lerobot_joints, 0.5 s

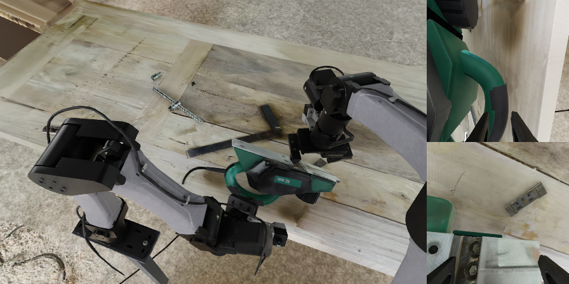R joints 33 111 96 -73 1 11, 314 -105 114, 3 1 -100, 37 -93 0, 92. L joints -82 96 41 -7 -46 25, 171 8 42, 77 -21 -61, -62 -1 -78, 27. Camera -118 -1 705, 55 20 -81, 34 -94 0
{"right_j1.pos": 33.2, "right_j2.pos": 110.6, "right_j3.pos": 95.9, "right_j4.pos": -72.7, "right_j5.pos": 1.2, "right_j6.pos": 11.3, "right_grip.pos": 100, "left_j1.pos": -82.1, "left_j2.pos": 96.0, "left_j3.pos": 40.9, "left_j4.pos": -7.4, "left_j5.pos": -46.1, "left_j6.pos": 24.6, "left_grip.pos": 29}

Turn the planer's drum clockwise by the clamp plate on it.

{"right_j1.pos": 33.6, "right_j2.pos": 109.5, "right_j3.pos": 92.5, "right_j4.pos": -68.1, "right_j5.pos": 2.2, "right_j6.pos": 13.9, "right_grip.pos": 100, "left_j1.pos": -81.5, "left_j2.pos": 96.2, "left_j3.pos": 40.4, "left_j4.pos": -7.4, "left_j5.pos": -45.3, "left_j6.pos": 24.8, "left_grip.pos": 29}
